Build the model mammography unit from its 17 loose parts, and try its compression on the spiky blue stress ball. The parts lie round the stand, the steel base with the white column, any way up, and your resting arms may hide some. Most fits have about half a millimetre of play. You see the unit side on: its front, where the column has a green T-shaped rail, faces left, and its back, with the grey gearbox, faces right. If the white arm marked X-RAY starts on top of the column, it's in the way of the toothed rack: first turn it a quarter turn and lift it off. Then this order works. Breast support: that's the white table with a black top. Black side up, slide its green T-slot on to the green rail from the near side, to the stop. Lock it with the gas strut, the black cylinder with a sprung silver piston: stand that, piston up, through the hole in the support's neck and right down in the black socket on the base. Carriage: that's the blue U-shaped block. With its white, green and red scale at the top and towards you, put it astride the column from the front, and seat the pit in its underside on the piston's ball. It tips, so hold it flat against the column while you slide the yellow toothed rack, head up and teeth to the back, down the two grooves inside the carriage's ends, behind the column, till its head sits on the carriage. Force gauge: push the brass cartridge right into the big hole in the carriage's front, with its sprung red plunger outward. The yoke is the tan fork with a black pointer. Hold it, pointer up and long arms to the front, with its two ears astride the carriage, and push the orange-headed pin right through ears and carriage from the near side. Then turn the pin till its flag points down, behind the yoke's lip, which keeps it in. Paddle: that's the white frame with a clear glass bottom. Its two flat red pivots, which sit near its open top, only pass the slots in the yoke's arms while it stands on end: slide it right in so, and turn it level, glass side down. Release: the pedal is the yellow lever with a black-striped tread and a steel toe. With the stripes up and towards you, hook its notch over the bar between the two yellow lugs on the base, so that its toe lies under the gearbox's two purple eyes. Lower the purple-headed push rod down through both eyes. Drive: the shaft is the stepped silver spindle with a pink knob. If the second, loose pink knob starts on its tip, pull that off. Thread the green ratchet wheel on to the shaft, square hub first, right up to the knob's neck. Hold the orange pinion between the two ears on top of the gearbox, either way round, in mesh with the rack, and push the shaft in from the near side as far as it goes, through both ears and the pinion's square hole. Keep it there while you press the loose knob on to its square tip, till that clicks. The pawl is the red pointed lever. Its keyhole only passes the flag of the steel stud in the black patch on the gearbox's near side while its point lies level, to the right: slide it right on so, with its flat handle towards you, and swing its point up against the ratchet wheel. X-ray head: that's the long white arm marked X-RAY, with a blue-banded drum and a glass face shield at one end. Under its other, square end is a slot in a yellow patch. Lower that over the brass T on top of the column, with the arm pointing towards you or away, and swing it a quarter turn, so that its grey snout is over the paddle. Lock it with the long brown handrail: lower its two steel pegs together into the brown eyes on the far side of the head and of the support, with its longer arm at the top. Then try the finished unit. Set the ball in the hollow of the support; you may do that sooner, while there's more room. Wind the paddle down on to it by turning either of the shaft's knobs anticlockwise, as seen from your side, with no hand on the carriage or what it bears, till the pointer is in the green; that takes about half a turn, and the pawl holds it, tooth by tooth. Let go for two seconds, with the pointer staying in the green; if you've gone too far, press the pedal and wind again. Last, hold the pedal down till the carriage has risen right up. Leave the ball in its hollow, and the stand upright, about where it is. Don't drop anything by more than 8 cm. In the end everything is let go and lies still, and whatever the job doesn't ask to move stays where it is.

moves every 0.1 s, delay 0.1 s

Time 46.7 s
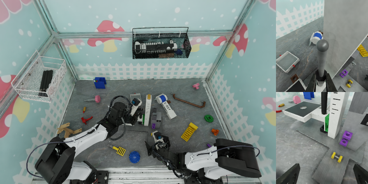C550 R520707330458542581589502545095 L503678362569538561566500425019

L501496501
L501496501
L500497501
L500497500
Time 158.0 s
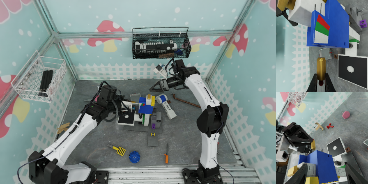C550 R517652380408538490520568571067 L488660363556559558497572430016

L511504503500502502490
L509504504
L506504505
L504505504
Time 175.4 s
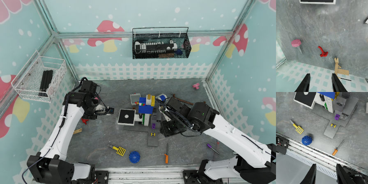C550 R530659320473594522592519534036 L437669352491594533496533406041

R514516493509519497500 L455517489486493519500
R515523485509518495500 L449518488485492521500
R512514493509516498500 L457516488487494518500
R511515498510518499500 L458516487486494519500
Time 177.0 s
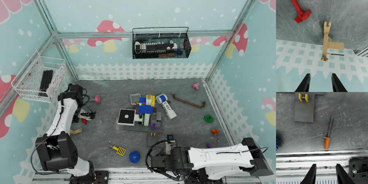C550 R539697299504593536600497496036 L401683348452588503512510401041

R498516502507510504500 L482508490490501509500
R500516502507508502500 L486506489490500508500
R501514503507507501500 L487507487490500508500
R501511505506507501500 L487507486489499508500
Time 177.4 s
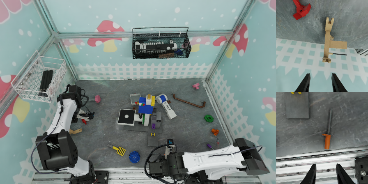C550 R539704297506593536599498490036 L399684349451587504512511401041

R501508506506506501500 L488507486489499507500
R501506506506505501500 L489506487490499506500
R502506505506504500500 L491503489493500505500
R503506504506504500500 L495500491495500504500
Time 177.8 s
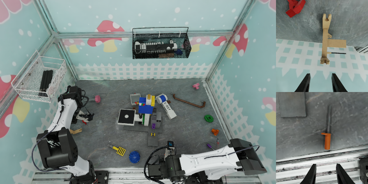C550 R538707296507593537599498486036 L396686347447585499512506401041

R503506505506504500500 L497498495497500503500
R503504506506504500500 L499498498
R502501507505503500500
R502499507505502500500
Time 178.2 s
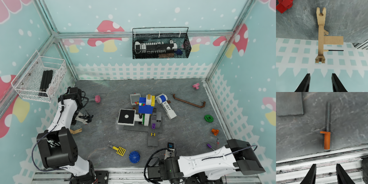C550 R539710295508593537599498484036 L395686345444583496512503401041

R503498507505502500500 L502500501
R504498507505502499500 L502500501
R504498507505502499500
R504498507505501499500
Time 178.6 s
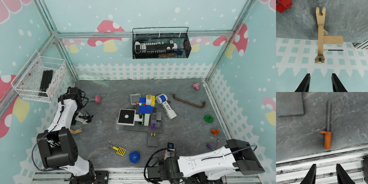C550 R538710296508593537598499483036 L395686345444583495512502401041

R504498506504501499500
R503499504503500499500
R502499502
R502499501
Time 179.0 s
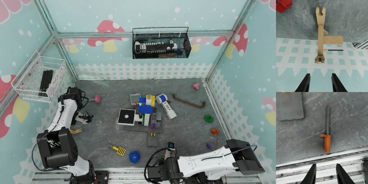C550 R539709297508591540598500482036 L395686345444583495512502401041

hold
hold
hold
hold
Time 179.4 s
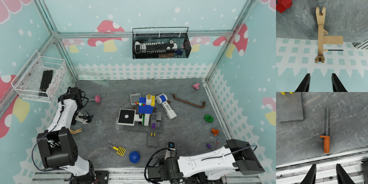C550 R539709297509591541598499482036 L395686345444583495512502401041

hold
L496509501
L492517501
L490522502499501500500
L490518504
L490515506
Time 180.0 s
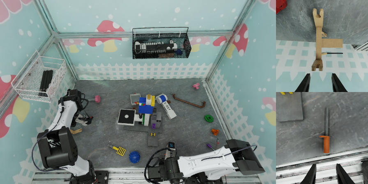C550 R539709297509591541598499482036 L394690344445583494513501401041

L491513506
L491513504
L492512503
L493511503
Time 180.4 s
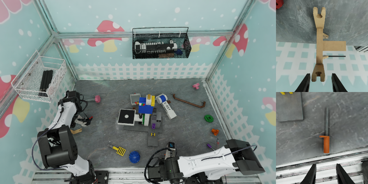C550 R539709297509591541598499482036 L392693344444583494512502401041

L493510503
L493511503
L493511502
L495509502
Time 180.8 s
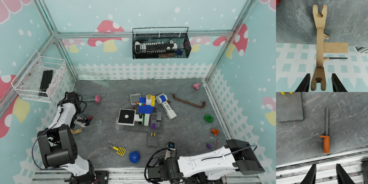C550 R539709297509591541598499482036 L390695344444583495512502401041

L496506503
L498505503
L498505502
L498505502
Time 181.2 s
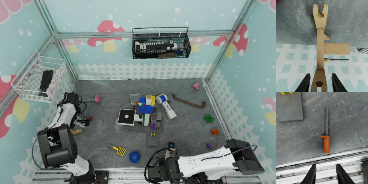C550 R539709297509591541598499482036 L389696345444583495512502401041

L498505501
L499504501
L499502500
hold
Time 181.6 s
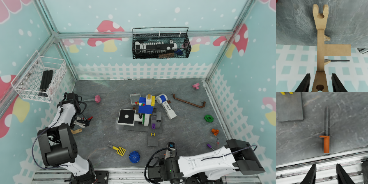C550 R539709297508591541598499482036 L389697345444583495511502401041

hold
L500500500500500500460
L500500500500500500460
L500500500500500500481
